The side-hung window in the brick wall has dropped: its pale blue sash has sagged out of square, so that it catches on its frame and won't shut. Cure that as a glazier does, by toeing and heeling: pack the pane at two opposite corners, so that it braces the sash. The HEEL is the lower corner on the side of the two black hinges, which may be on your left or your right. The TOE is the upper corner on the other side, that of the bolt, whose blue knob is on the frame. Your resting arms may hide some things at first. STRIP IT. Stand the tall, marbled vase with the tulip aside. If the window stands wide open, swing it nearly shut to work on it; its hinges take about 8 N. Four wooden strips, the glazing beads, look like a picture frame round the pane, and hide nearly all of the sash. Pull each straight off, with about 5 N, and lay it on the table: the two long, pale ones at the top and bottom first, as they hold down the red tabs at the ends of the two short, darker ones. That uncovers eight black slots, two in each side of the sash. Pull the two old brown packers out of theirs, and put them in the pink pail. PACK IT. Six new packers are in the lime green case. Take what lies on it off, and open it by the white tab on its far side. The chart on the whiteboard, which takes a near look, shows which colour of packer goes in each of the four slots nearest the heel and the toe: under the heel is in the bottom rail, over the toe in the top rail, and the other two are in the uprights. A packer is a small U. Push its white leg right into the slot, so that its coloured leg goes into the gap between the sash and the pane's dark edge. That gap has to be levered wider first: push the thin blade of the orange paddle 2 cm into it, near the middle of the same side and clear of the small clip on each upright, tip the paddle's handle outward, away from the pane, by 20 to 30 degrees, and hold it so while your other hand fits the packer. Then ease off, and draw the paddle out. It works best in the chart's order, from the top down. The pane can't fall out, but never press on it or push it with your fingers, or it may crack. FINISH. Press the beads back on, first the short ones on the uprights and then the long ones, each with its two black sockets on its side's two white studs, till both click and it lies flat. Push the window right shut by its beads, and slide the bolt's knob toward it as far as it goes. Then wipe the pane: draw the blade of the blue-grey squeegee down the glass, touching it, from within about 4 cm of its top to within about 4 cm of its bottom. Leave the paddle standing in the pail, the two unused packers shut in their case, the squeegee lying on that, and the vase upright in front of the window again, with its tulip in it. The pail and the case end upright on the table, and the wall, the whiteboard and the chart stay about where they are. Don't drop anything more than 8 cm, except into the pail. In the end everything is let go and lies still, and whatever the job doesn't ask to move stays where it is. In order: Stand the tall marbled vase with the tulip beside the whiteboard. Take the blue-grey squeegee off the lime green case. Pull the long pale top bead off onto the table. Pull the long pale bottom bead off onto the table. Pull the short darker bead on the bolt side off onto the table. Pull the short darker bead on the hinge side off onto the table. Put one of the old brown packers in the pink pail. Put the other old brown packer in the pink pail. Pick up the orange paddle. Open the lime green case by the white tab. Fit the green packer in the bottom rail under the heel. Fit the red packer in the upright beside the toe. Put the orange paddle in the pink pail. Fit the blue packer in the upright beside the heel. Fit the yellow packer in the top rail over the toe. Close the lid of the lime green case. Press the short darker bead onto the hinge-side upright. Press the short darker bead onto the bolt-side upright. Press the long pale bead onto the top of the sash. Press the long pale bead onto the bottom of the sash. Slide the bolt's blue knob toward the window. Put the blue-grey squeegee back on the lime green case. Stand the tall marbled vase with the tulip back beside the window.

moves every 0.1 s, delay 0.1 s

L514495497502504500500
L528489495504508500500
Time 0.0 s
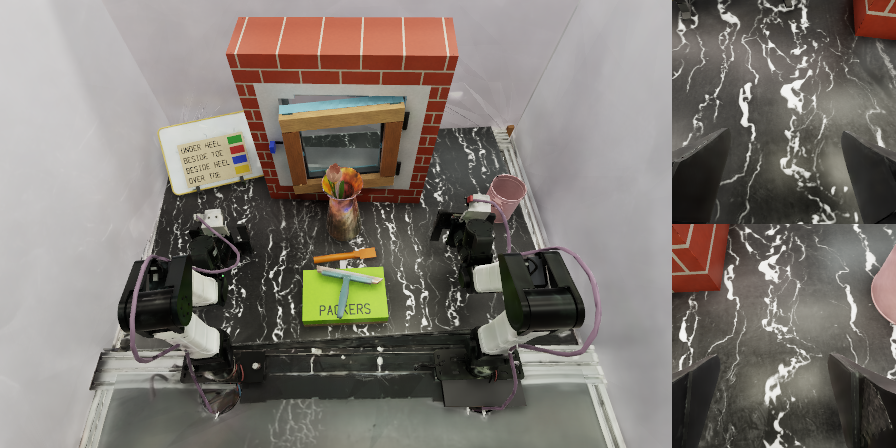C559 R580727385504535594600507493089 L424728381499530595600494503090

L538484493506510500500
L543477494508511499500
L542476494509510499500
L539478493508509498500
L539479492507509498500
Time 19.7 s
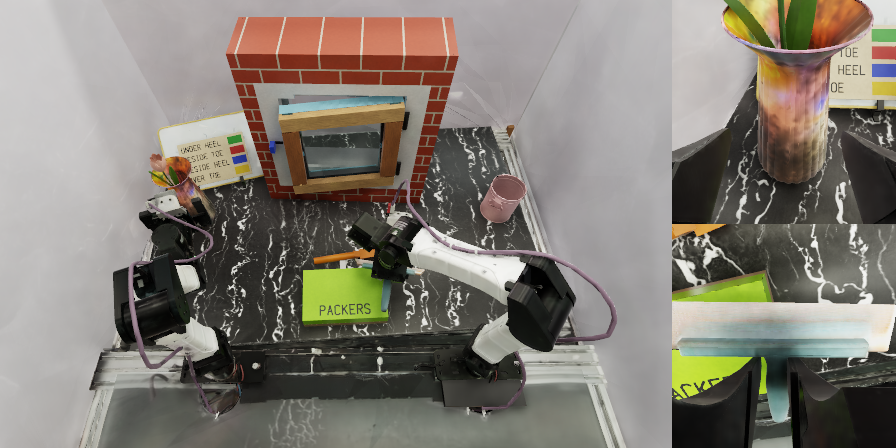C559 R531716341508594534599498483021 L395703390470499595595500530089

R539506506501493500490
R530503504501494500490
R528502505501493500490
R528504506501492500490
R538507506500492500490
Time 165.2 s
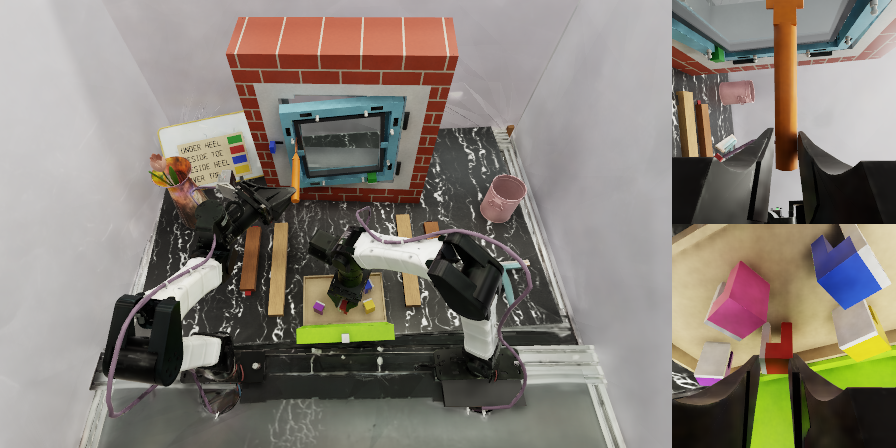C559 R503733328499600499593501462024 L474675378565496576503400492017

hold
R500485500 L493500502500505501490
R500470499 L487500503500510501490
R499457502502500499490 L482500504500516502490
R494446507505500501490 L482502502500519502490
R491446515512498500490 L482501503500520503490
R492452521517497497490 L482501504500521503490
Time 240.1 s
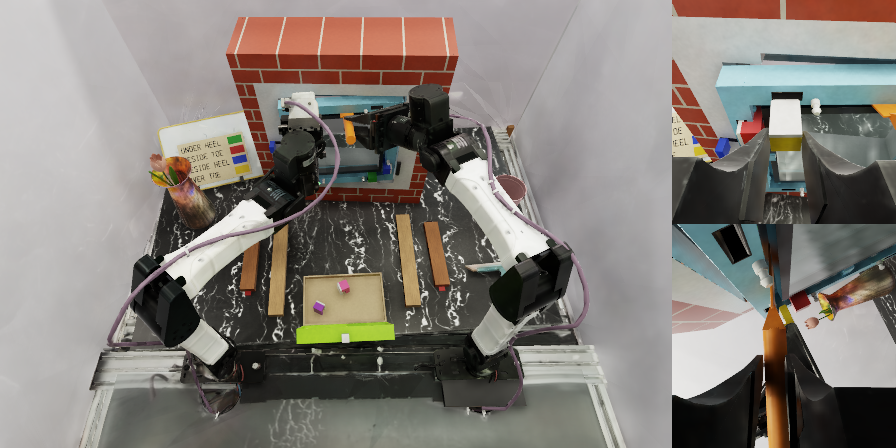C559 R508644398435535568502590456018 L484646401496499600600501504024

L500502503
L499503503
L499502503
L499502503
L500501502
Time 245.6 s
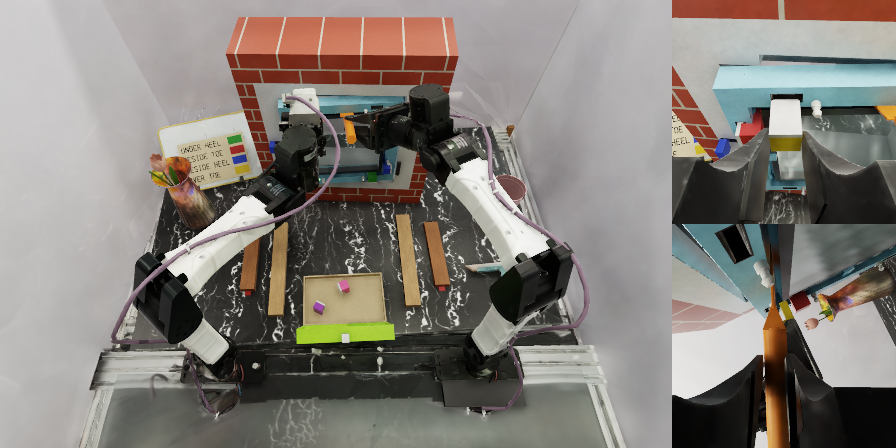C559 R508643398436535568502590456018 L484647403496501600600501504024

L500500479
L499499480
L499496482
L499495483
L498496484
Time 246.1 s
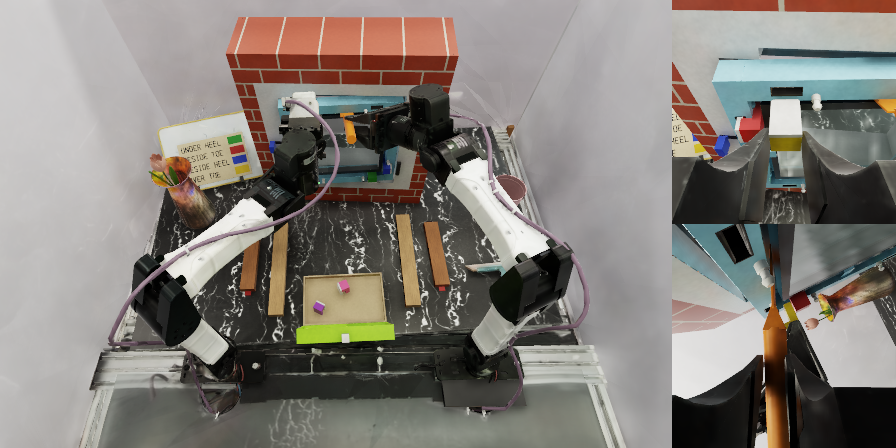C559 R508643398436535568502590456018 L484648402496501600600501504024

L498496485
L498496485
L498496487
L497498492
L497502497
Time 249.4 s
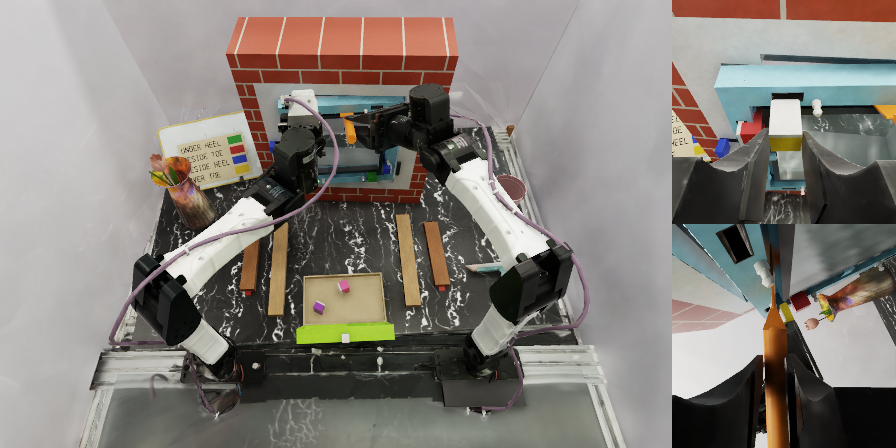C559 R508643398436535568502590456018 L484646402496500600600501504024

L500502500
L500502499
L500502499
L500502499
L500502499
L500502499
L500502499
L500502500
L500502500
L500502501
L500502502
L499502504
L500502505
L499502505
L500500504
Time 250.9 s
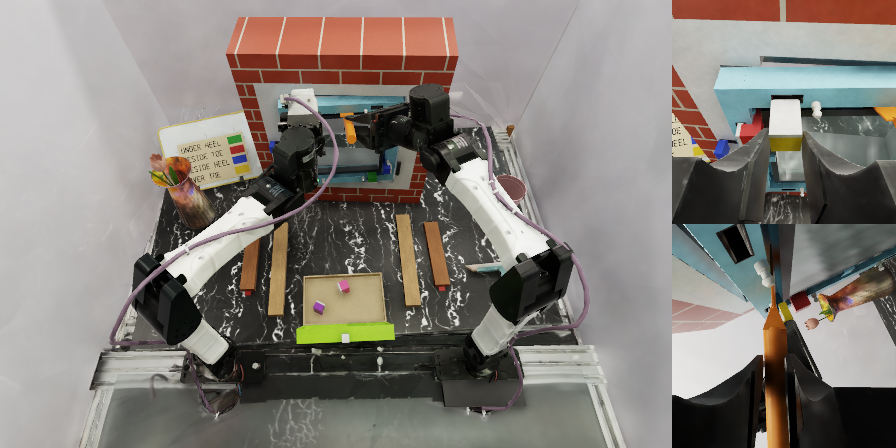C559 R508643398436535568502590456018 L484647403496501600600501504024

L500499503
L500499503
L500499503
L500500503
hold
hold
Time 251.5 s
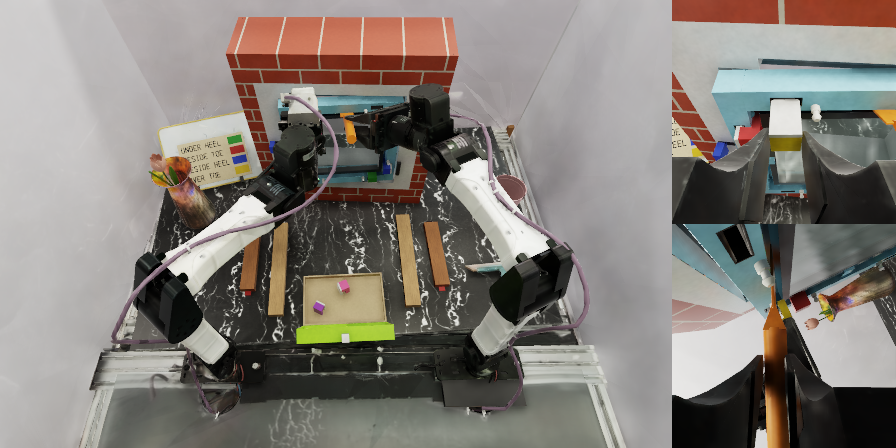C559 R508643398436535568502590456018 L484646403497500600600500503024

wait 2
L499501502
L499501504
L499501505
L499501506
L499501503
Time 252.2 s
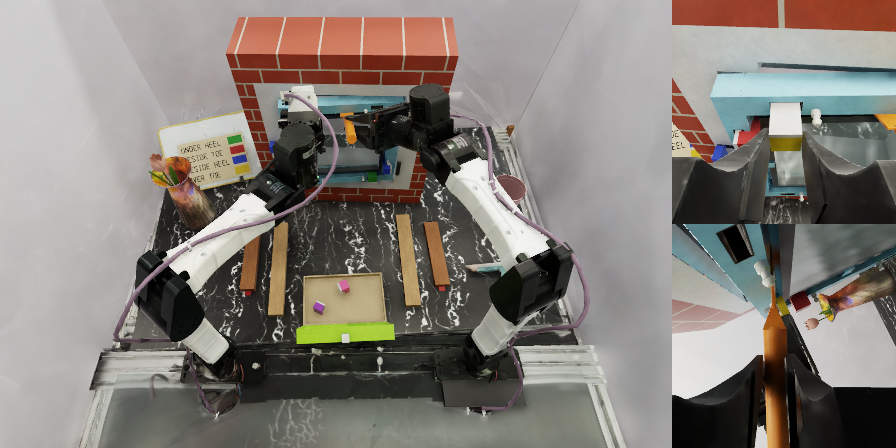C559 R508643398436534568502590456018 L484646405497500600600500503024

L499501502
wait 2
L499501503
L499500506
L499500505
L499500506
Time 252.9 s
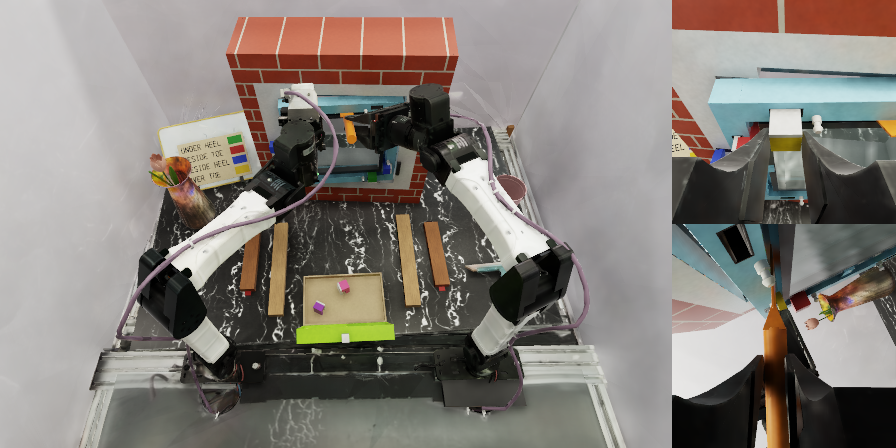C559 R508643398436534568502590456018 L484646407497500600600500503024

L499500506
L499500505
L499500506
L499499507501500501490
L499499507
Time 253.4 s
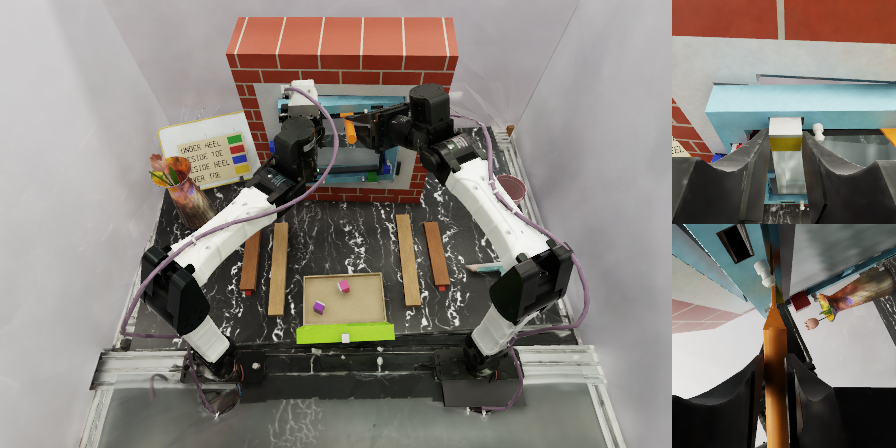C559 R508643398436534568502590456018 L484646408497501600600500503024

L499499506
L500499506
L499499506
L500499506
L500499506
L500499506
L500499506
L500499506
L499499506
L500499506
L500499506
L500499506
L500499506
R500502499504501500490 L500499506501500500514
R501504498509501500490 L500499506501500500509
R502505497514502500490 L500499506502500500508
R502506496517502500490 L501499504
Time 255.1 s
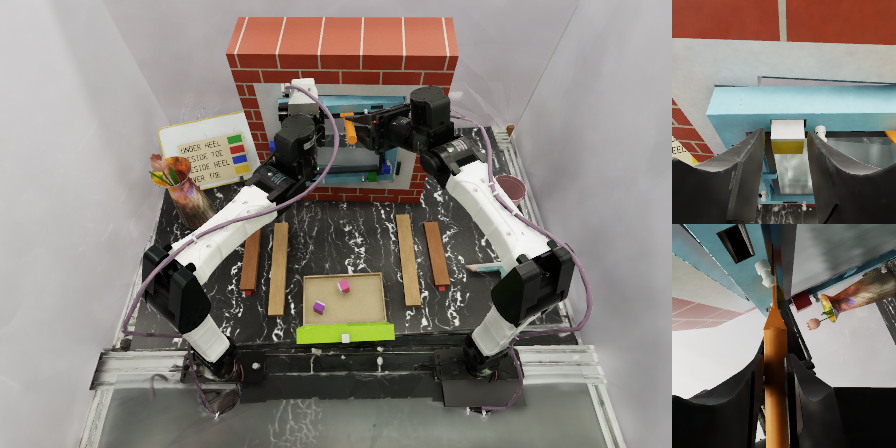C559 R509643398435531570500592460018 L483646409496502600600501504033

R501506497513502498490 L501499494
R498505499510500497490 L502498484
R495507498512499496490 L502500474501500498500
R495509496518499496490 L502501464499501498500
R495508489517499496490 L502500453495502496500
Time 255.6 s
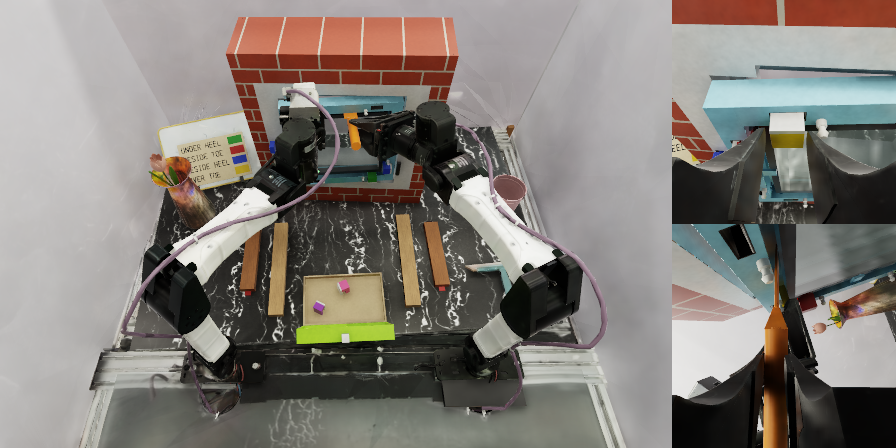C559 R511645397436522574496595469018 L483649408496503600600502503032

R494505484513500495490 L502500445492503494500
R492503484509499494490 L499504452491501494500
R490503480507498494490 L498516452486501495500
R489503477506496494490 L498527452482502496500
R488503475506495494490 L499531452481502497500
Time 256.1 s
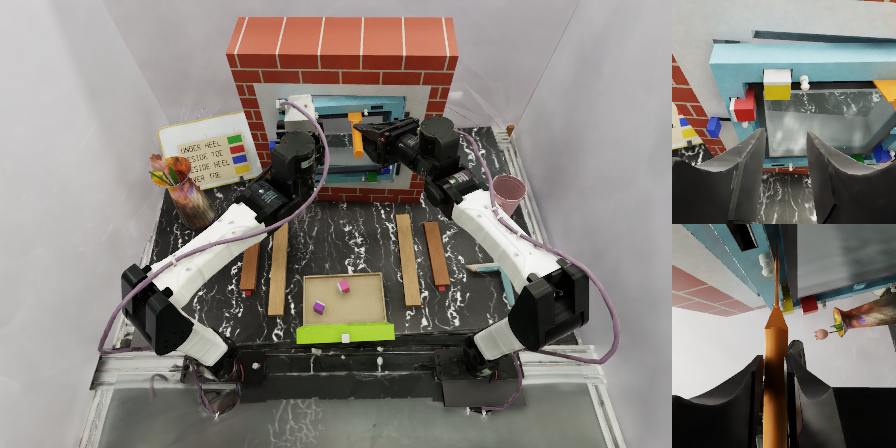C559 R513645394440515578494597477018 L486648394502510599600495499032

R487502473505495494490 L499529448481503496500
R486503472505494494490 L499527445481504494500
R485503472504494494490 L498524448482504494500
R486509472503494494490 L499525447481504494468
R482538477494494489490 L499526446480504494468
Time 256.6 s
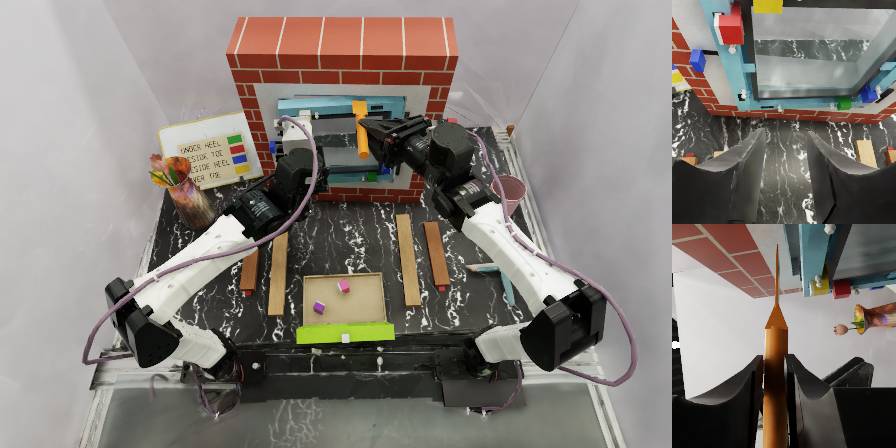C559 R515632386441500581488599492018 L487657380507530595599489496026

R476564486486494485490 L500524448481504495480
R474577496482494483490 L498515460487503496500
R475579501481494482490 L496505472492502497500
R477577502482494482490 L495498482497501498500
R476575501482493482490 L495495486
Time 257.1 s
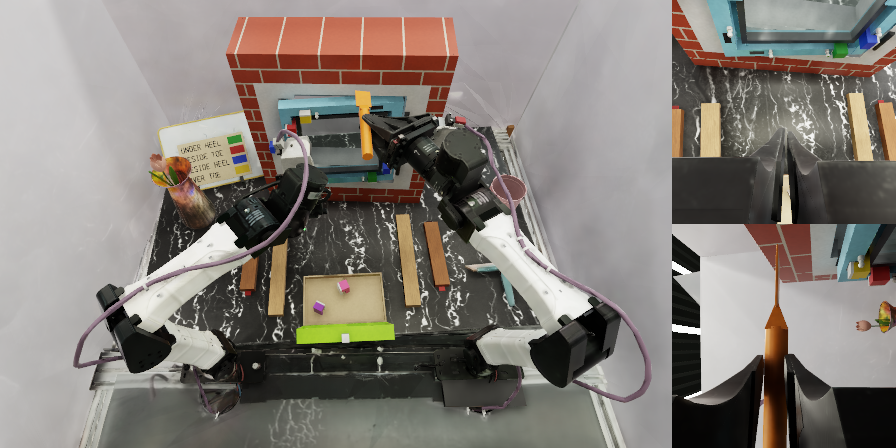C559 R516625381442492581484599499018 L488665368512546588599484495000

R476576501482493482490 L496493488
R476575501482493482490 L496492489
R478572502483494483490 L496493490
R484562503484495485490 L499502480495501497500
R491548503487497488490 L501513471489502496500
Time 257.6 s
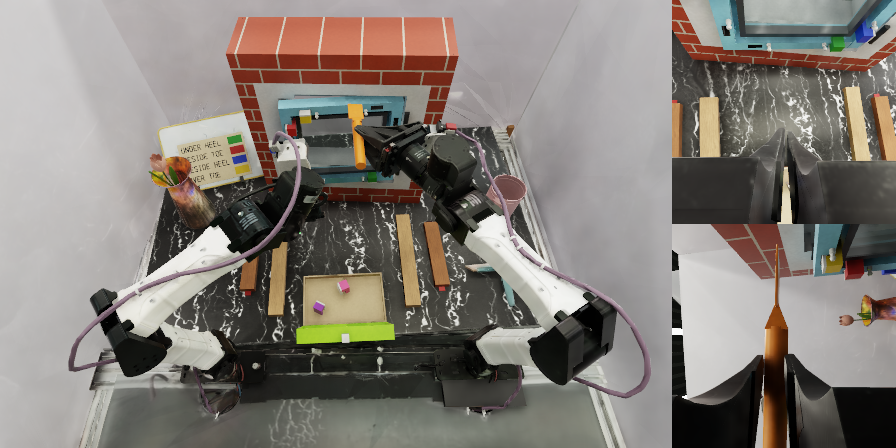C559 R512634381439500579491599493018 L487663365515547587598481494000

R497531500490498492490 L502519466486503496500
R506519495495500489490 L503524461483504496500
R513515493498501485490 L503526458482504495500
R517511493500501483490 L504527460482504496500
R521503490502501482490 L503531458480505496500
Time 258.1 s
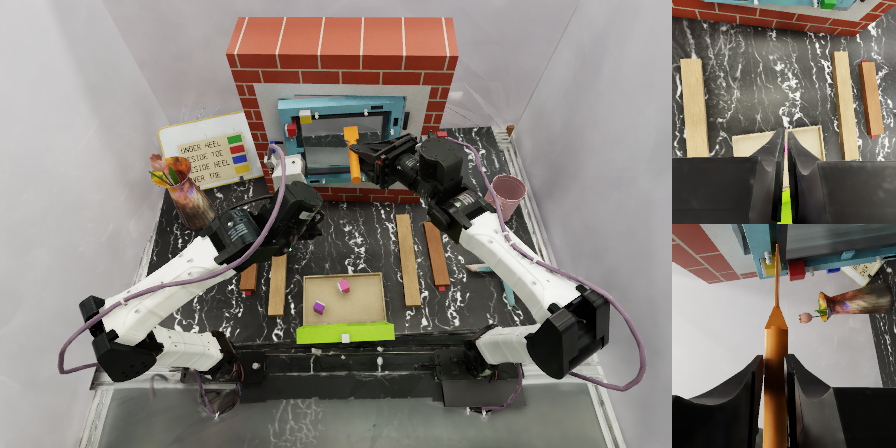C559 R511649381438519576509598483018 L489667351523558578596472492000

R525495490505502482490 L503535457479505497500
R526489490506502484490 L503535459480505497500
R527488490507502483490 L503535457479505497500
R527490490507502482490 L504534456479505497500
R526492492506503482490 L504532458480505497500
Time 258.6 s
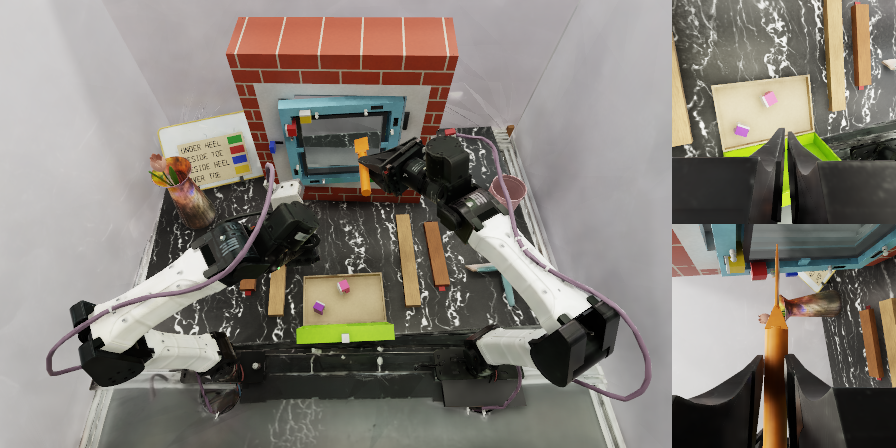C559 R516652378442529576528595486018 L490674338532570564593464493000

R527493492506504481490 L504532456480505497500
R529494493506504480490 L504532455479505497500
R529493494506505482490 L503530458480505497500
R531493494507505481490 L504530457480505497500
R531493494507504481490 L504531456479505496500
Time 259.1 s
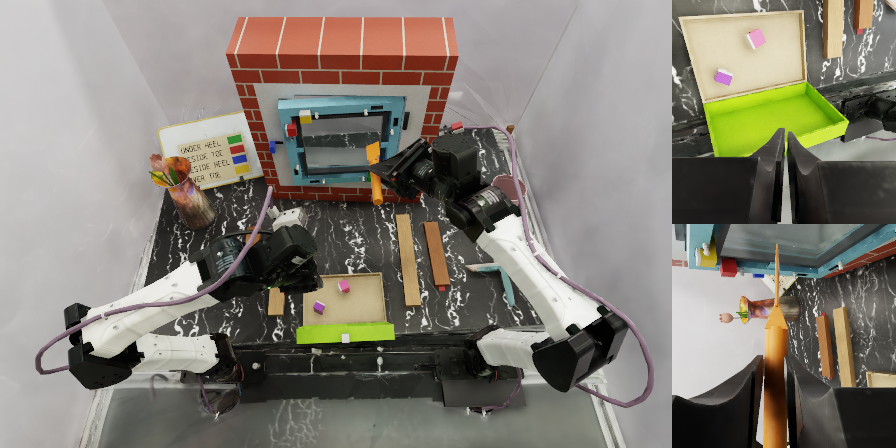C559 R522655375449539577550586490018 L491681322541579546590456495000

R530492494506504482490 L504529457481505497500
R531492495506504482490 L505528457480505496500
R531493495506503481490 L508526457480505495500
R530493495505503482490 L509525460481504495500
R533493496505502479490 L509518472487503496500
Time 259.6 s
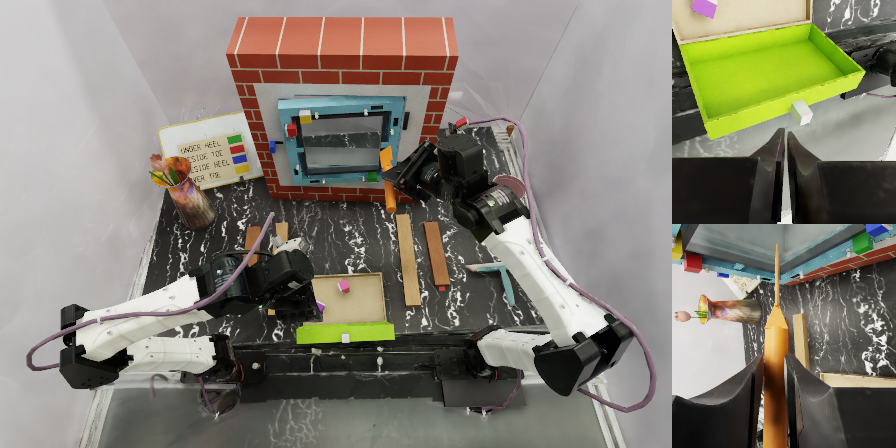C559 R529657373457546578568573494018 L491690307547585525588452500000

R535494496505501477490 L509510485492501497500
R538496496504500475490 L508506495496500498500
R539500497503499473490 L506507498
R539503497501498472490 L505508499
R538505498500498471490 L504508499
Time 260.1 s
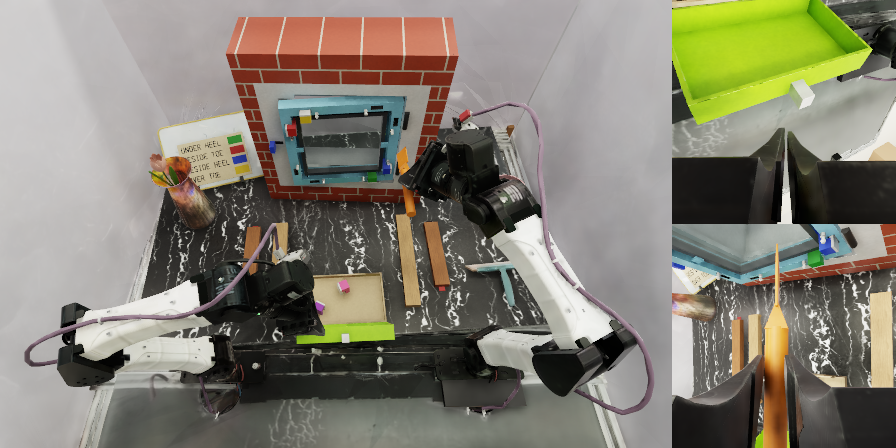C559 R539658371467553578585552500018 L492691302550585518586449503000

R538507500499497471490 L504507499
R538508500498496471490 L503505500
R539507501497496471490 L502504500
R539505501497495471490 L501503500
R538505501496495471490
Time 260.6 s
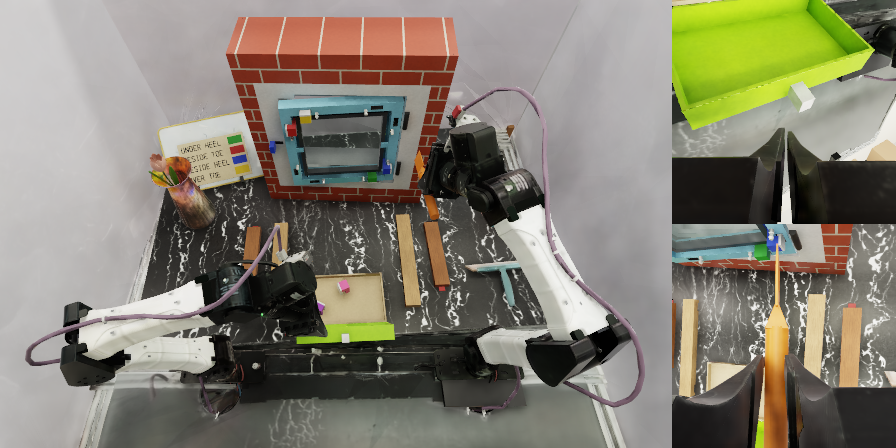C559 R549662372479563574597523508018 L493693301550585517586449503000

R539505500496495471490
R539505501495494471490
R539505501495494471490
R538503502495494472490
R535502501495495475490
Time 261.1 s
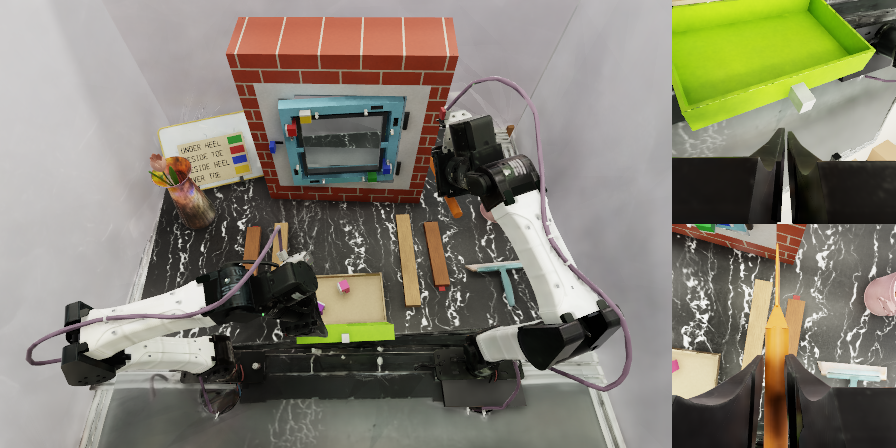C559 R560667373494573568597489521018 L493693301550585517586449503000

R532500501496496478490
R525497500497499485490
R522496499498500487490
R520494499498501489490
R521495500498501489490
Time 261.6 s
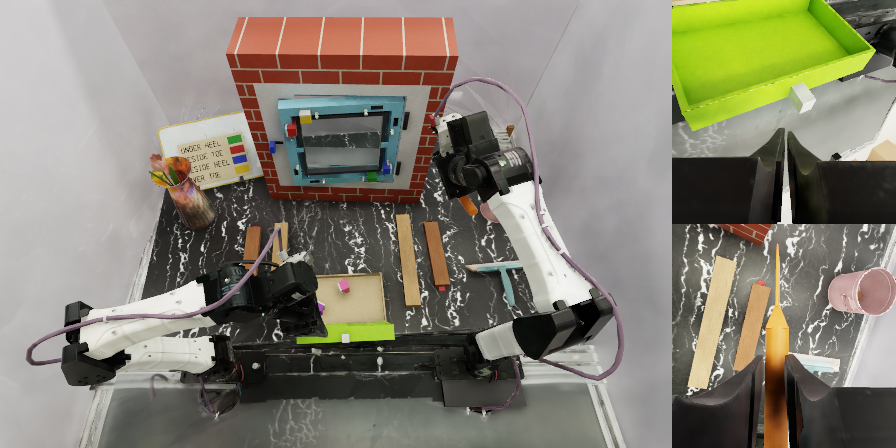C559 R566669374502576564592473529018 L493693301550585517586449503000

R521495501498501489490
R521496501498501489490
R520495500499501490490
R517494499500502493490
R515493498500503495490
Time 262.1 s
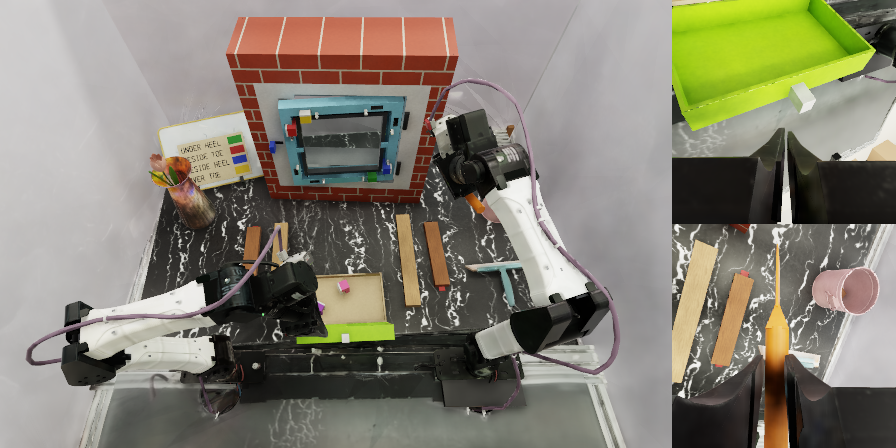C559 R569670375507578562587465534018 L493693301550585517586449503000

R512493498500504497490
R511493497501505497490
R511493498501505498490
R511493498501505498490
R509493498501505499490
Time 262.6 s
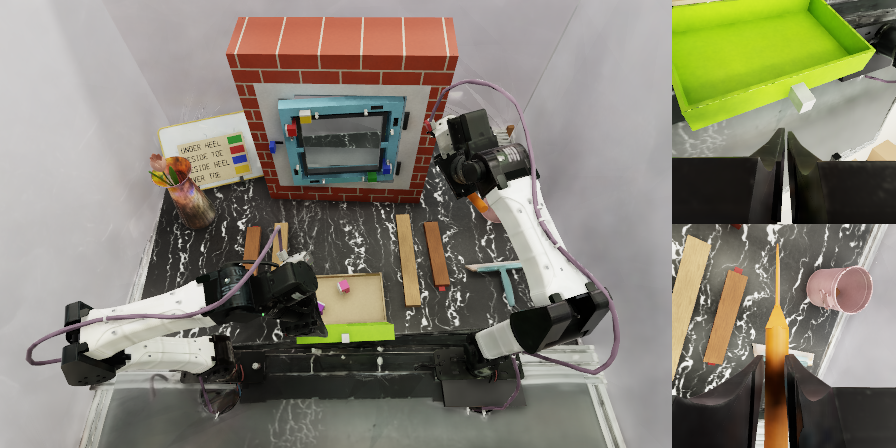C559 R571670375508578562586463535018 L493693301550585517586449503000

R506494498501503499490
R503498499
hold
hold
hold
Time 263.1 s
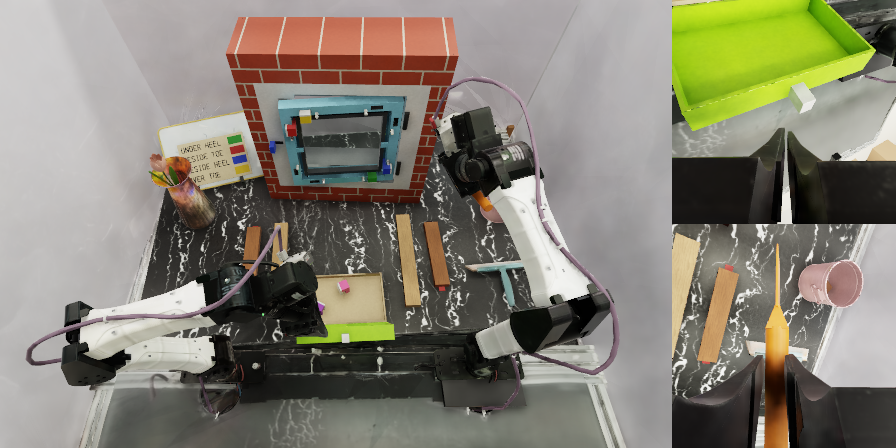C559 R573668375511577562586461532018 L493693301550585517586449503000

hold
R505503502498498496490 L500507487
R512505503495496490490 L501514473
R515506504494494487490 L501518468
R520508506492491482490 L501524476500496499500
R523508508491488480490 L504525487500493497500
R527507509490486477490 L506530503501492496500
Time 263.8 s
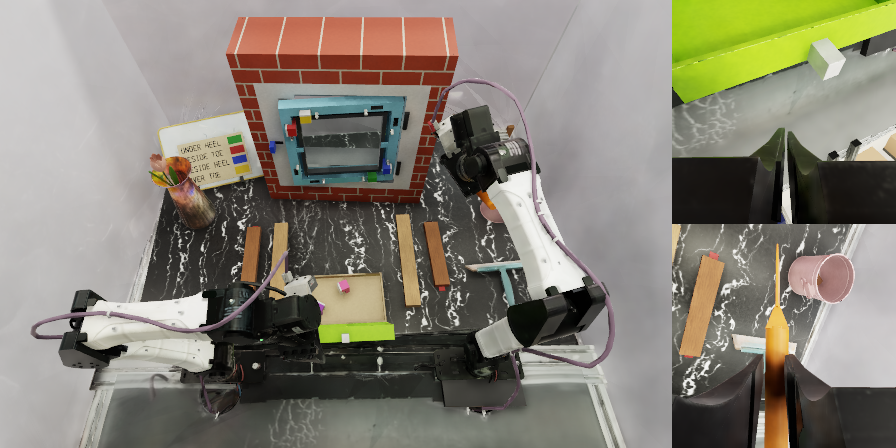C559 R577670376517579559581455537018 L492700289547587512588453498000

R528508510488485476490 L507532514501493495500
R528508511487484476490 L509526525502494494500
R528507511486483476490 L510519531502495493500
R528506512486483477490 L510503534502499493500
R528505513485483477490 L508492534501502494500
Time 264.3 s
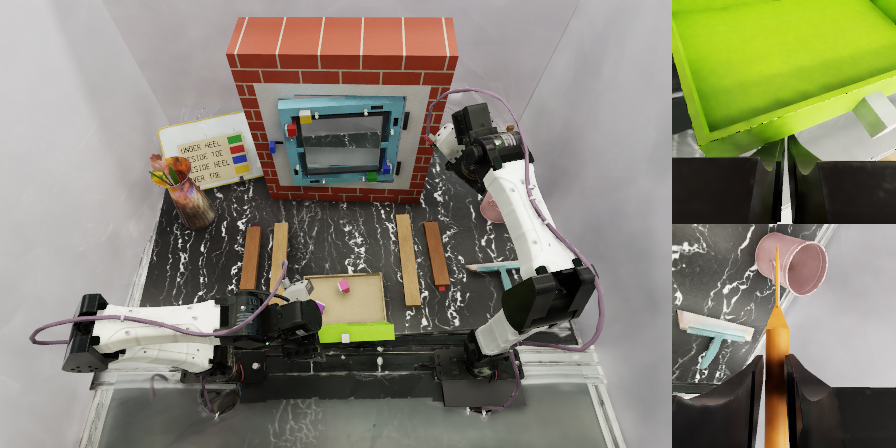C559 R587674380529581551562444555018 L492711294546587514588452505000

R527505514484483478490 L504491542503502497500
R527505515483482478490 L501490546505501499500
R527506515481482479490 L500492544504503500500
R528506515480482479490 L499494541503505501500
R527505516480482480490 L498497539502506501500
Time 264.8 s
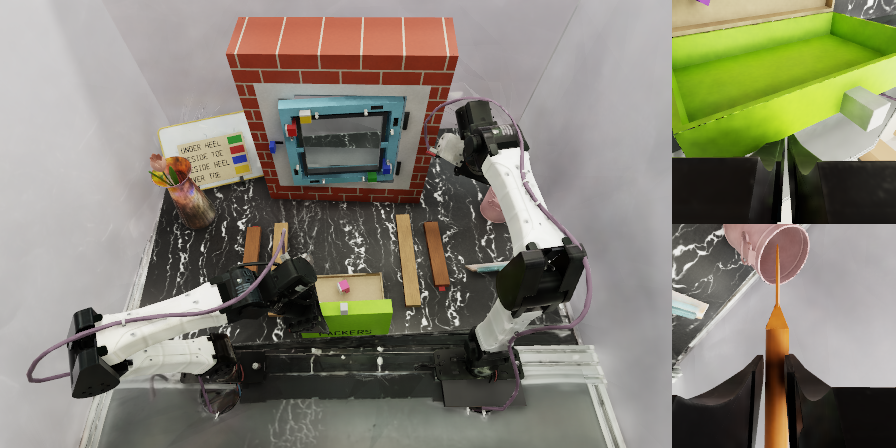C559 R597677385540582542538444574018 L493706308551585514585448507000

R527506516479482480490 L497499538501506501500
R527506515478482481490 L498500536501506500500
R527506515477482481490 L499502536501506500500
R527506515477482481490 L501505536501506500500
R527506515476482481490 L502508536502505500500
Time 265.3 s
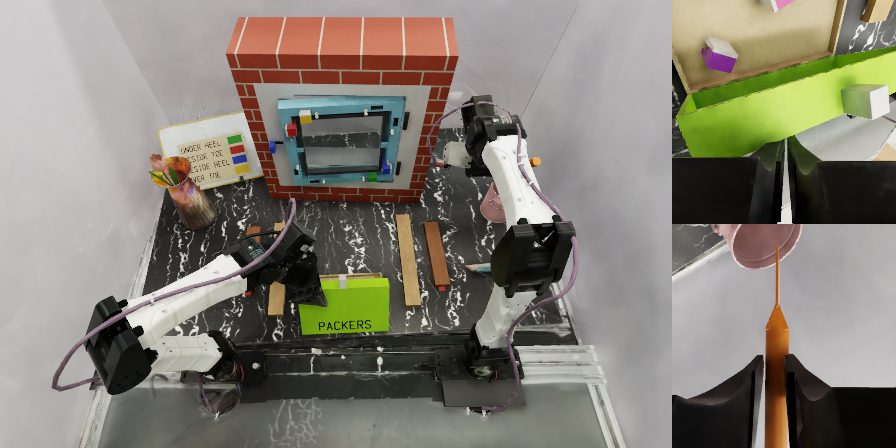C559 R607680393550581532514457589018 L492708323547587513587452507000

R525508514477483482490 L503511536502504500500
R523509513478484483490 L504513536503504499500
R518514509482487486490 L506516536504504498500
R513517508486489488490 L507518536505503498500
R508523506492492492490 L507519532505503497500
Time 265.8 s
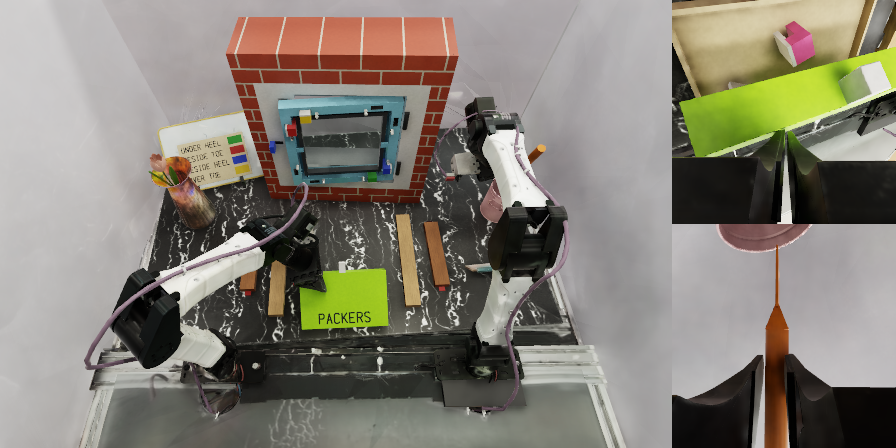C559 R615684398559578523493477597018 L491716335542590509590457507000

R504532503493494494490 L508518529505502497500
R503536504495496496490 L507516525505502497500
R502532506498497497490 L507516522505502497500
R502529509499498497490 L506515518504501497500
R502528509498498498490 L504514516504501497500
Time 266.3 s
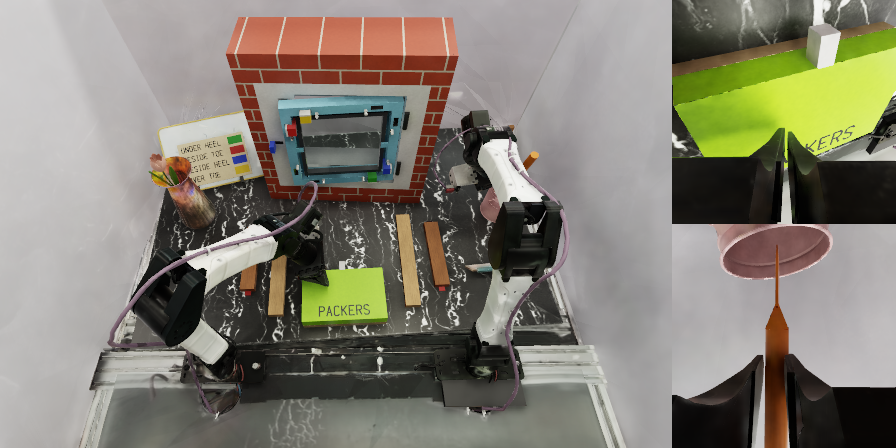C559 R616694399561576522488482598018 L493724342541591509591458505000

R502527509497498498490 L502513513503500497500
R501521505497498498490 L501510510502500498500
R501518502497498498490 L499507506
R501517501497499498490 L499505504
R501517501496499498490 L499505504
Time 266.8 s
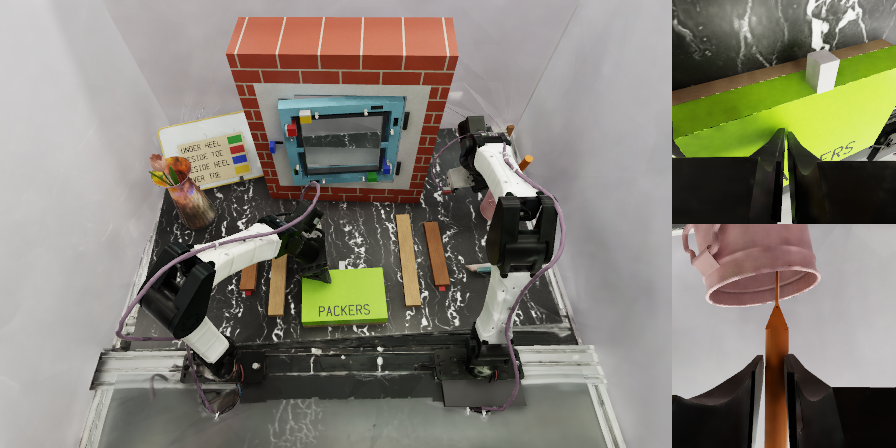C559 R616700402561576523488480597018 L494727344542590511590457504000

R501519501496499498490 L499505504
R501519500495498498490 L499505504
R501518500496498498490 L498505503
R501515499496498498490 L498505502
R501514498496499498490 L497504502
